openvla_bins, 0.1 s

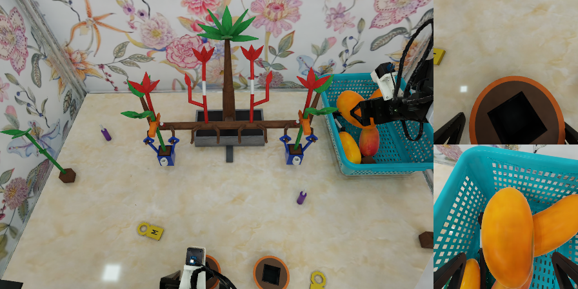R 438 -101 783, -14 -10 98, 97 -22 11, 93. L -38 297 609, 11 -15 98, 99 7 -10, 93. Camera 710, -5 -59 -80

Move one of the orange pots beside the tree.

128 128 128 128 128 128 255 128 128 127 128 129 128 255
